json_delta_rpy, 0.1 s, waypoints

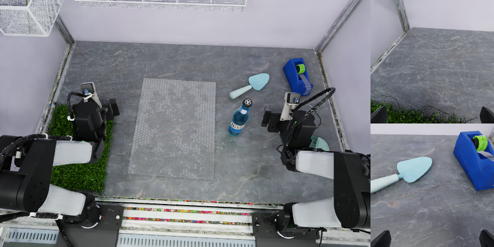R 378 -316 76, 90 -5 -44, -4 -100 4, 93. L 380 337 102, 90 28 -33, 27 -96 -7, 93. Camera -32 6 790, 43 2 -90, 5 -100 0

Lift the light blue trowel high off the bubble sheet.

{"right": {"position": {"x": 59.0, "y": 22.7, "z": 0.0}, "rotation": {"roll": 12.7, "pitch": 14.3, "yaw": -2.8}, "grip": 0.96}}
